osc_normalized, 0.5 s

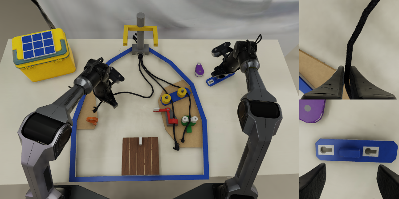R 505 -365 89, 19 -7 -98, 42 -90 15, 61. L 378 159 75, 1 6 -100, -73 -68 -5, 6. Camera 9 14 857, 42 -5 -90, -2 -100 5

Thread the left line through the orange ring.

[0.000, 0.000, 0.000, 0.000, 0.000, 0.000, -0.24, -0.009, 0.067, -0.069, -0.050, 0.053, 0.092, 1.00]
